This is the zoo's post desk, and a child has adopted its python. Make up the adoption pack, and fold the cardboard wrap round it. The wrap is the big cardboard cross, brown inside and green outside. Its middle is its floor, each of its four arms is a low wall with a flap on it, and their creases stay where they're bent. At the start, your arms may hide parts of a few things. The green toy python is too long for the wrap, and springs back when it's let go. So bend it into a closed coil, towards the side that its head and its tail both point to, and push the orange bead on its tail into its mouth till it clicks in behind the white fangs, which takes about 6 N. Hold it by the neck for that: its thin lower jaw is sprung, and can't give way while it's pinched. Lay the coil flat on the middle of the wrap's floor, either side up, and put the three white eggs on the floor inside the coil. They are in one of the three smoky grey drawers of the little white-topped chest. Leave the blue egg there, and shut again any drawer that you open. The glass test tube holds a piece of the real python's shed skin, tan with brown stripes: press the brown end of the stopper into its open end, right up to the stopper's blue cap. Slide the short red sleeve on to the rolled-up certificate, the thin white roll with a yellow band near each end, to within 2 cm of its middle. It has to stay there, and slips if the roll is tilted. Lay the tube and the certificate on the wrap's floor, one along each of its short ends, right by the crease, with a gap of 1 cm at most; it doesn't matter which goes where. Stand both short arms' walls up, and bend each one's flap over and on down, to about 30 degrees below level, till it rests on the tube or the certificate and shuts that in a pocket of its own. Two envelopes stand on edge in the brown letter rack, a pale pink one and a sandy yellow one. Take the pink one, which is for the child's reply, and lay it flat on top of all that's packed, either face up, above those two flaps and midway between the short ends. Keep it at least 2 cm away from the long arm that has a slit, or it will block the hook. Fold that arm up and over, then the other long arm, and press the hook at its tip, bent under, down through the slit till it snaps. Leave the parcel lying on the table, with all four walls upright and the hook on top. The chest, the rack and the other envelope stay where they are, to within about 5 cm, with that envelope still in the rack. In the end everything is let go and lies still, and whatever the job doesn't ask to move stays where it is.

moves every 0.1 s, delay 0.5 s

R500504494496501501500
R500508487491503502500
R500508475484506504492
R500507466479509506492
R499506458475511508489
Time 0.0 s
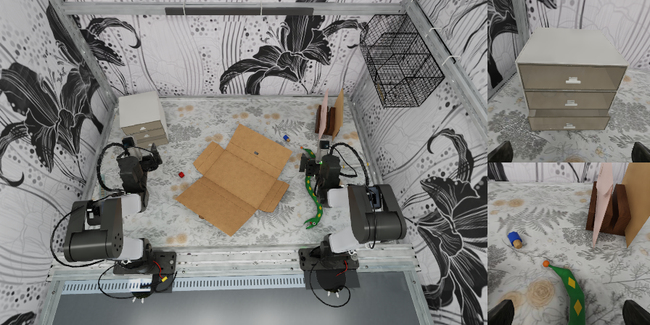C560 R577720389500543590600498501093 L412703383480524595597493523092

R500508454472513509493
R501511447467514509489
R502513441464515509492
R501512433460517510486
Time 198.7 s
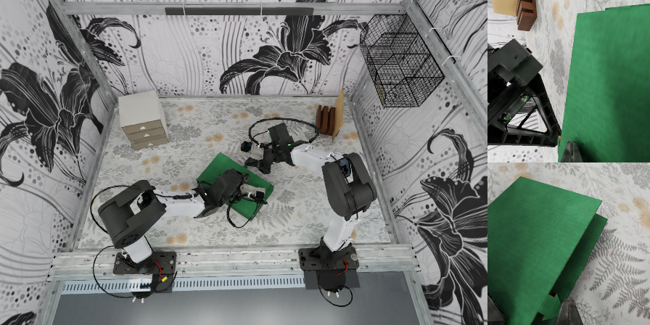C560 R508719375426566510509495599000 L511717363551550570483586452000

R505513500495501499500
R504513500495501499500
R503513498495500499500
R502513498495500499500
R502512498495500499500
R502513498495500499500
R501511498495500499500
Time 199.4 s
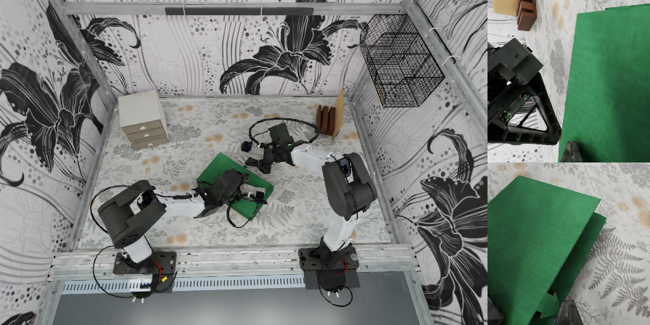C560 R509719375426566510510495599000 L511717363551550570483586452000

R500505498497500500500
hold
R499497500
R499497500
R499497500
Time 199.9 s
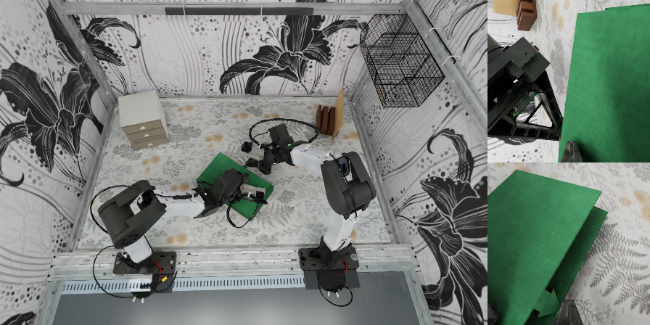C560 R510721375427567509510497599000 L511717363551550570483586452000

R499497501
R499498501
R499498501
R499498501
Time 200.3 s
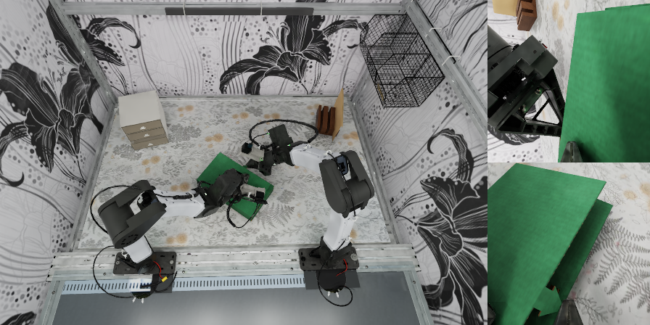C560 R510723375427568508510499599000 L511717363551550570483586452000

R500498501
R500498501
R499498503
R500498504
R500495504502500500500
R501494502502500500500
R499495498
R497495495502498500500
R496495494
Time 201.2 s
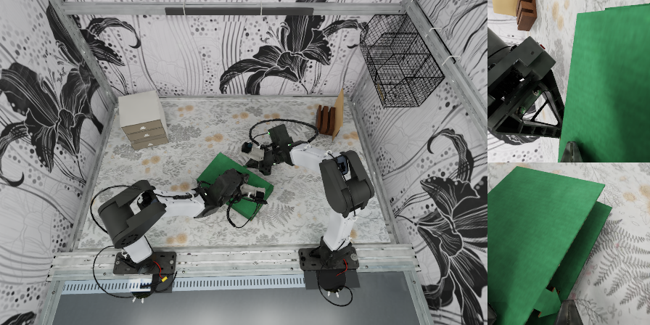C560 R509722375426567508510500599000 L511717363551550570483586452000

R496495494
R497496495
R497496495
R497498494501498500500
R497500493
R496501493500498499500
R496503492
R496505491499498499500
R496506491
R497507491499498499500
R496508491498498498500
R497508491498498498500
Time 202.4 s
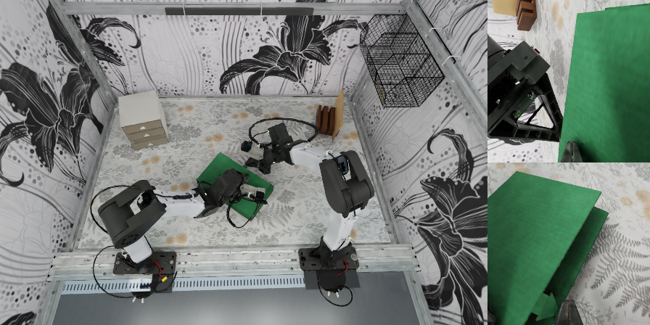C560 R509721376426567508510499600000 L511717363551550570483586452000

R497508491498498498500
R498508492
R498508492
R498508493
R499508493
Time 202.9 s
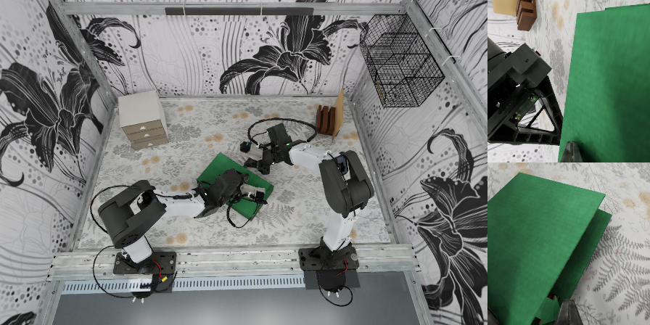C560 R508721375426567507509499600000 L511717363551550570483586451000

R499507494
R501507495
R501506497
R502505498
R502504498
R502504498
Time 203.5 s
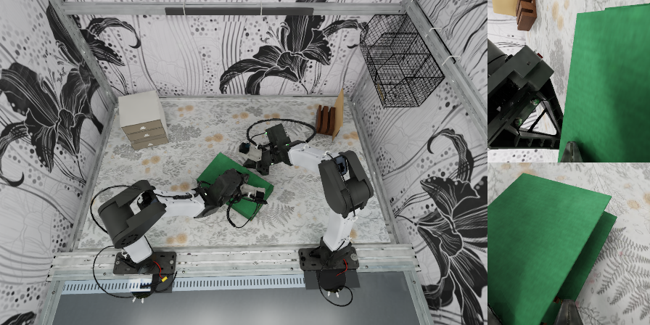C560 R507721374426567506508499600000 L511717363551550570483586451000

R502503498
R501502499
hold
hold
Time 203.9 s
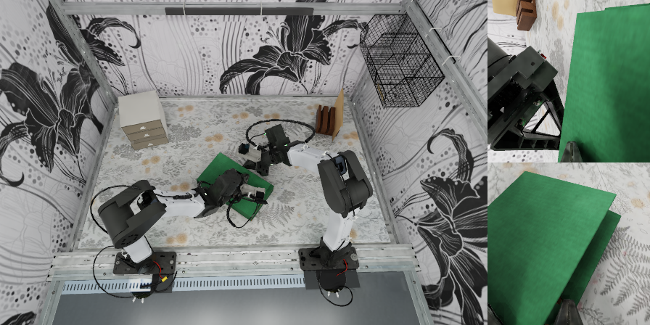C560 R507722373426567505507500600000 L511717363551550570483586451000

hold
hold
hold
hold
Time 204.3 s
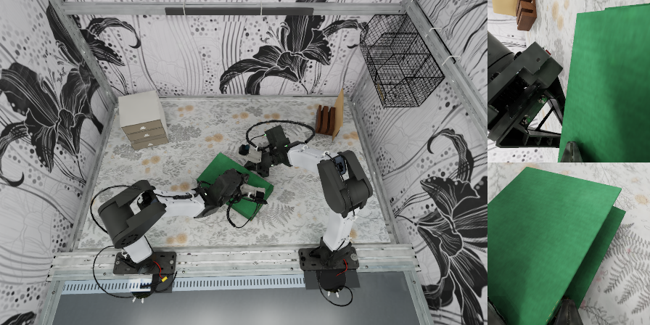C560 R507723373427568504507501600000 L511717363551550570483586451000

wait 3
R503499505501501501500
R506498508501502501500
R507498511501503501500
R507497511501503501500
R506497511501503501500
R504497509
R502496507
R501496507
R501496507
R502496507
R501496507
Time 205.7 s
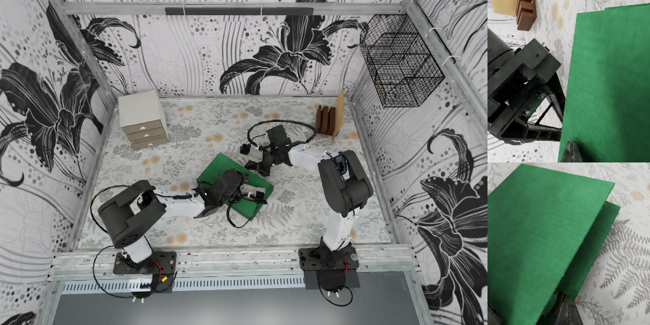C560 R509723374427568506509501600000 L511717363551550570483586451000

R500496506
R499496504
R498496503
R499498502
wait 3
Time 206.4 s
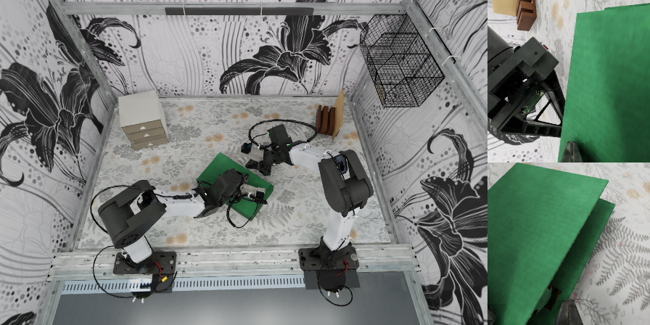C560 R509723375427568507510501600000 L511717363551550570483586451000

hold
L501501501
L501503502
L502506503
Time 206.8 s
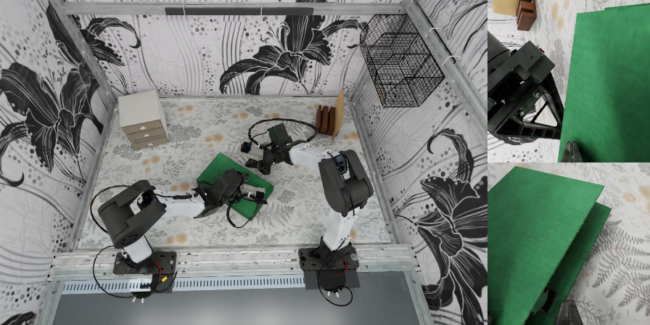C560 R509722376427568507510500600000 L511717363551550570483586451000

L503508504
L504507505
L505506505
L504505505502500497500
L504504504502500497500
L504504503502501497500
L502507502
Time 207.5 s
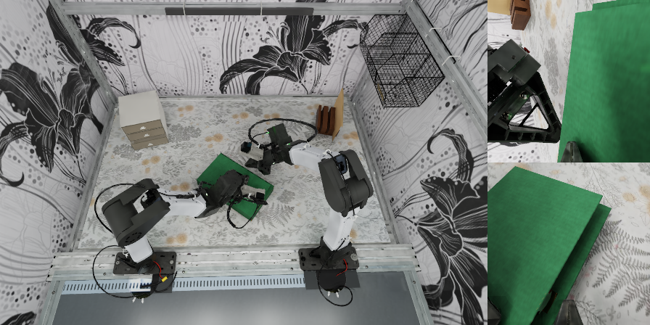C560 R509722376427568507510500600000 L511719363550552570481585450000

L500510500
L499514498
L497517497
L497519496
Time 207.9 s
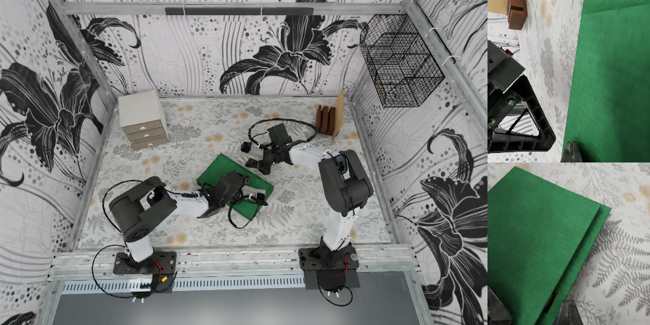C560 R509722376427568507510500600000 L512722364550551570482585451000

L495520495498501503500
L495522495497501504500
L493523494496501505500
L493523494496501506500
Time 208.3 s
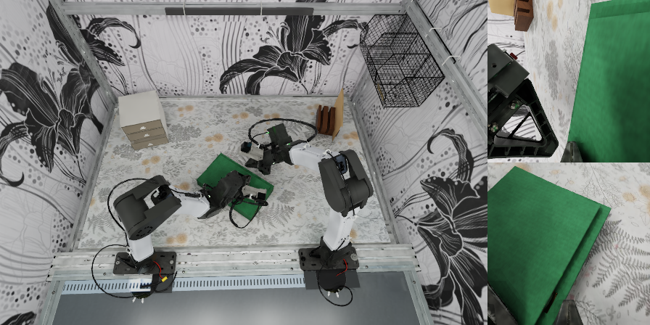C560 R509722376427568507510500600000 L513722365552547571485587453000

L492524493495501507500
L492524493495501507500
L492520494495500507500
L492516495495500507500
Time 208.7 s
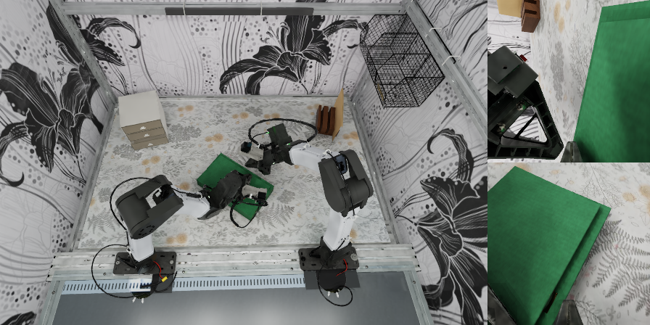C560 R509722376427568507510500600000 L514722365553544573488589455000

L492513496495500507500
L493509496495500506500
L493509496496501506500
L493509496496501505500
L494508496497501504500
L494508496497501504500
L494508497497501504500
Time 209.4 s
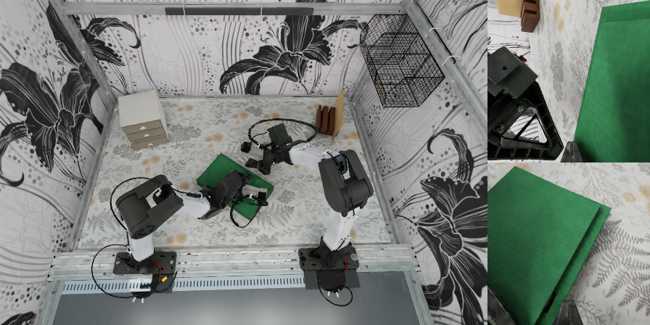C560 R509722376427568507510500600000 L514722366553544572487588455000

L494508497497501504500
L495507497497501504500
L496506497498500503500
L496505498
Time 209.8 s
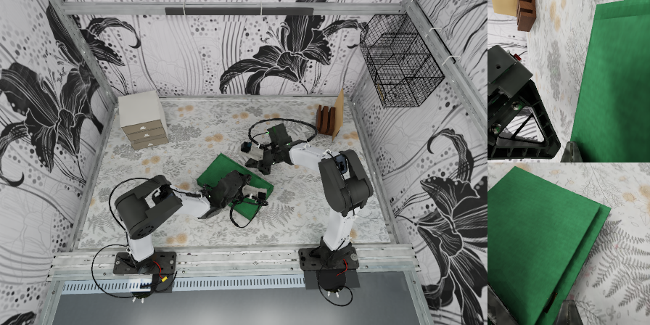C560 R509722376427568507510500600000 L514722365552546572486588454000

L497505499
L497505499
L498505499
L497505499
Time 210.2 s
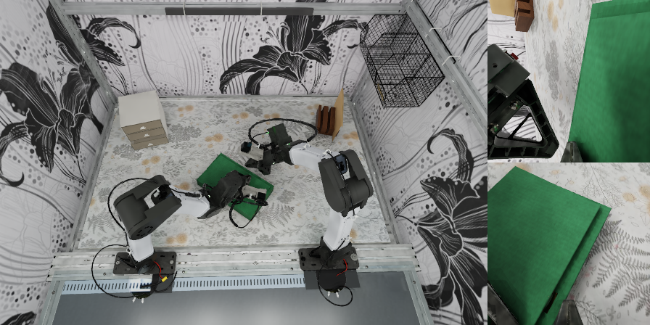C560 R509722376427567507510500600000 L513722365552548571484587453000

L498505499
L498504499
L498504499
L498504499
L498504499
L498504499
L498504499
R497497499 L498504499
R495494499 L498504499
R488491499 L498504499
R482489500 L498504499
R476492497 L498504499
R473499494 L498504499
R479507494 L498504499
R485510498501502498500 L498504499
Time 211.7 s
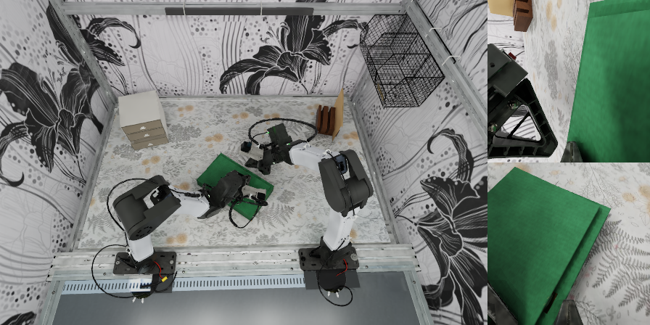C560 R509722376426567507510500599000 L513723365552548571484587453000

R493508502502502498500 L498504499
R497507503503502499500 L498504499
R500507501502502498500 L500501500
R501509499501502497500 L499503500499500501500
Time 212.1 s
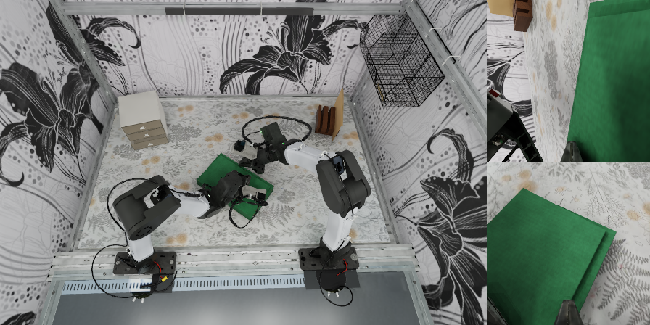C560 R502719374425566505508501600000 L513723365552548571484587453000

R503513496499502496500 L498504500
R504515495498502495500 L498506499498500502500
R505517493498501494500 L497507499497500503500
R506518493497501494500 L496508499497500504500
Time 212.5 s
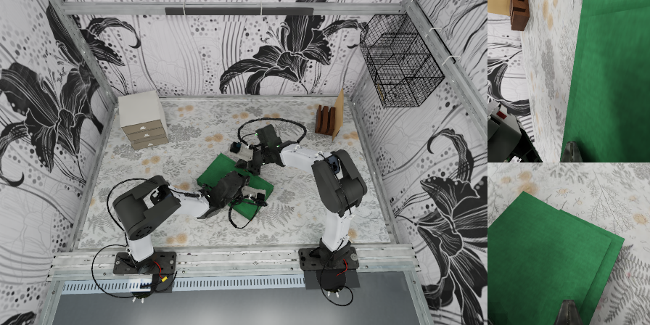C560 R499721374425566506509501600000 L512723364551549570483586452000

R506517492497501494500 L496509499497500504500
R506517492497501494500 L496509500497500503500
R505515492498501494500 L496509500497500503500
R505513493498501495500 L496509500497500503500
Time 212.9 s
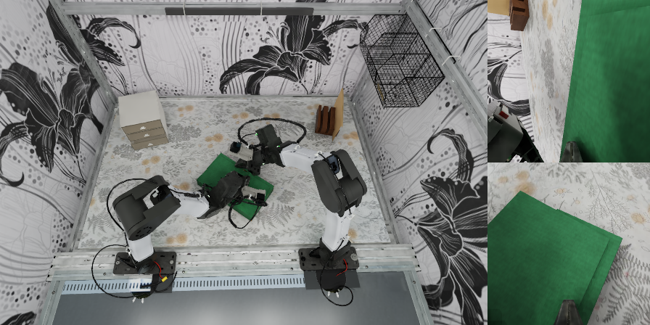C560 R499721374425566507510501600000 L512723364551550570483586452000

R504512493499501495500 L496508500497500503500
R504512493499501496500 L496508500497500503500
R503511494499500496500 L497507500498500502500
R502510494499500497500 L498506501
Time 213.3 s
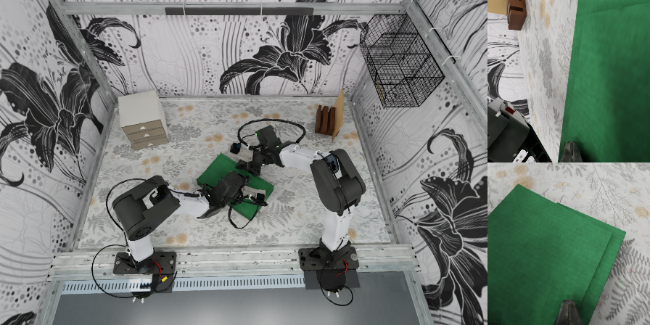C560 R500723374427568506510502599000 L512724364550551570482585451000

R501507495500500498500 L499504501499500501500
R500505497501500499500 L500502502500500500500
R499503498 L501501503
R499501499501500500500 L502499504501500498500
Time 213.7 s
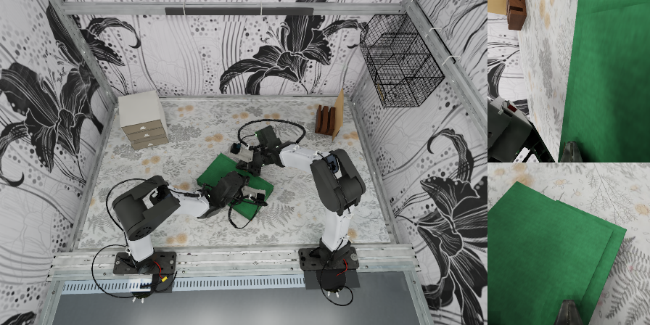C560 R500723374427568506511502599000 L512724364550551570482585451000

R499500499 L503498504
R498500499502499500500 L503498505
L503498505
L503498504
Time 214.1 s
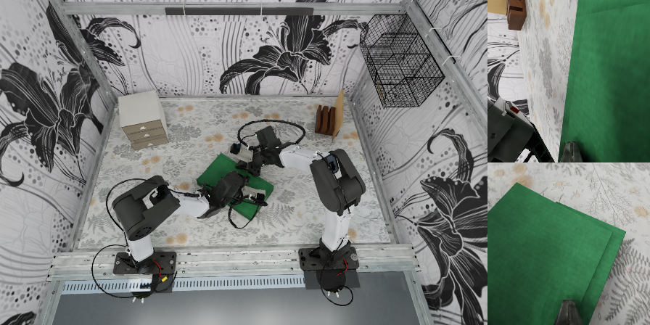C560 R500723374427568507510501599000 L512724364550551570482585451000

L503498504
L503498504
L503498505
L503498504
L503498505
L503498504
L503498504
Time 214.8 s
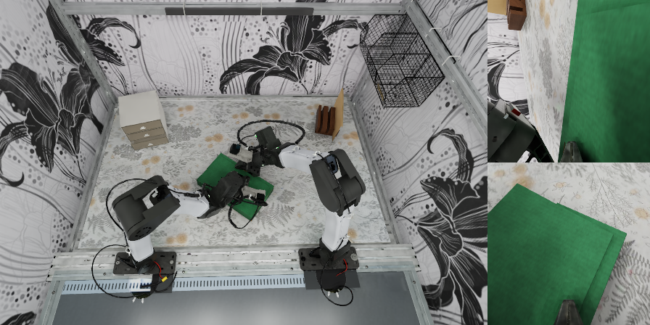C560 R499723374426567507510501599000 L512724364550551570482585451000

L503498505
L503498505
L503498505
L503498504
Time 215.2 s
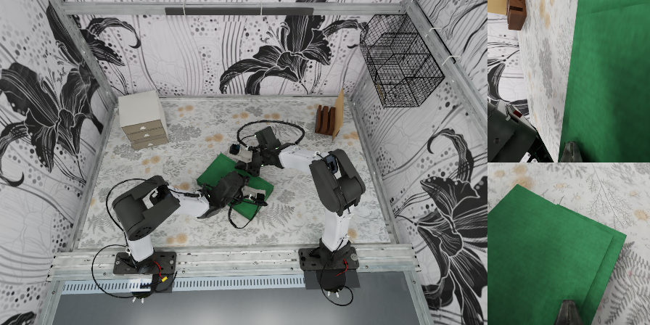C560 R499723374426567508510499600000 L512724364550551570482585451000

R502497500 L503495504502500497500
R502494501501501501500 L503492504502500497500
R507486504502502502514 L501484501504501495508
R511478507504504502508 L500475497505501493508
R521470515506507503522 L495464490506502491524
R528462523508509505515 L493454485507503489520
R535459529509511506529 L493448482508503487530
R537461530509512505520 L496443481510504485520
R528469522507509504516 L504443489510504483517
R519476515505506504507 L511445494511503482507
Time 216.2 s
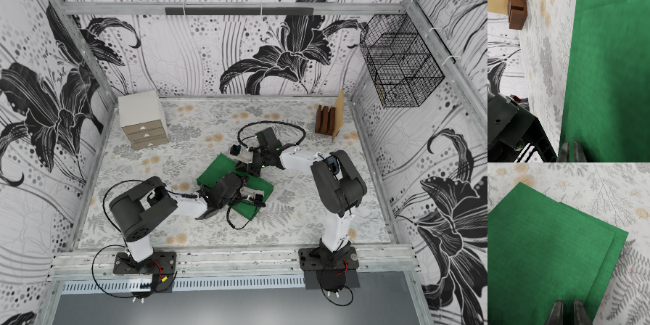C560 R500723373427568509510499599013 L510723363550550570482586452009

R510483509503503503500 L519446502511503482500
R505487506502501503500 L522447505511503482500
R502487505502501503500 L523447508511502481500
R502486505503501503500 L523447508511502481500
